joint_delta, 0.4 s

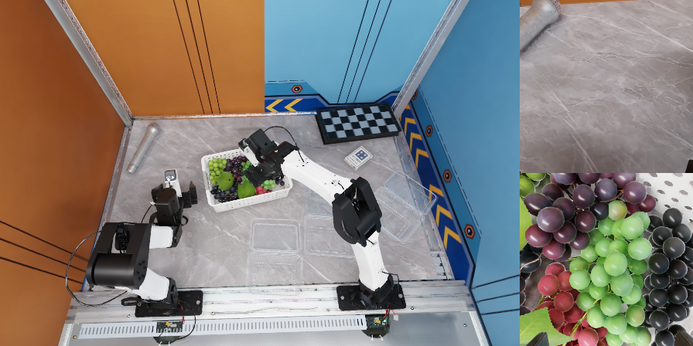R joints 39 122 105 -47 1 -2, 400 23 107, 34 25 -91, 66 -75 4, 77. L joints -4 91 19 47 -11 1, 377 314 73, 90 13 -42, 10 -99 -10, 98. Camera -107 22 976, 50 0 -86, -3 -100 -1

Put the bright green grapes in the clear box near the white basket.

R500564513563498494499
